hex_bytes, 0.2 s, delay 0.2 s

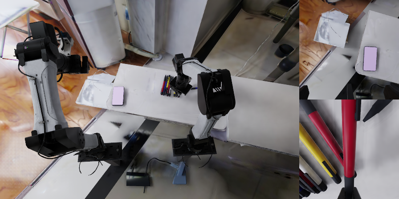R 149 800 449, -1 100 -1, 77 0 -63, 9. L -306 537 423, -1 88 47, 100 -2 4, 95. Camera 841, -1 89 46, 100 1 0

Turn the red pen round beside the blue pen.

87583A80F8067FF9BAF74800800800800800800000
